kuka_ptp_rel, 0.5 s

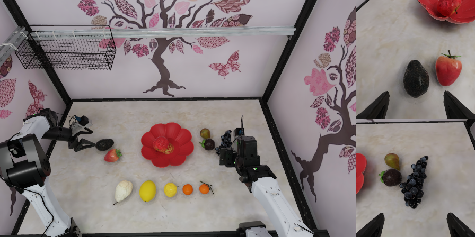R joints 5 58 37 -21 5 4, 309 -290 143, 73 -1 -68, -1 -100 0, 87. L joints 21 120 92 -62 49 89, 415 330 103, 27 -70 -66, -93 -37 1, 73. Camera -124 -58 889, 64 -1 -77, -2 -100 0

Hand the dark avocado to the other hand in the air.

R: PTP_REL {A1 3.92, A2 -3.04, A3 -3.74, A4 5.79, A5 0.08, A6 -2.99}
R: GRIP(88.0)
L: PTP_REL {A1 -3.22, A2 2.62, A3 -8.63, A4 15.69, A5 -0.84, A6 -5.44}
L: GRIP(72.0)
